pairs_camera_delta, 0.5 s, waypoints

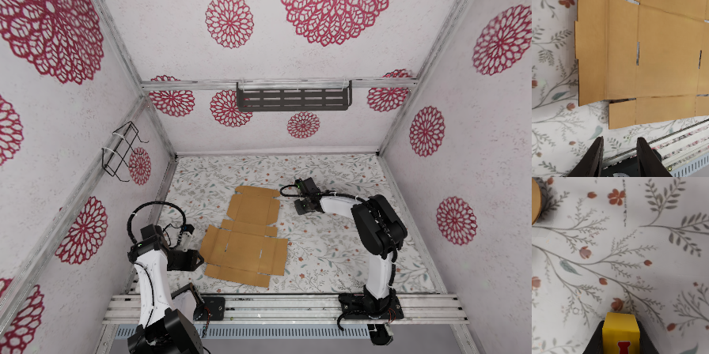R 165 135 1015, -14 20 97, 94 -28 19, 25. L -244 299 784, 38 37 85, 92 -10 -37, 32. Camera 891, -2 -63 -78

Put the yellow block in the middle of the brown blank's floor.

R: position x=+1 y=-1 z=-2 rotation rx=+0.0 ry=+0.0 rz=+0.2 grip=-6 | L: position x=+0 y=+0 z=+0 rotation rx=-0.1 ry=+0.0 rz=+0.0 grip=-1
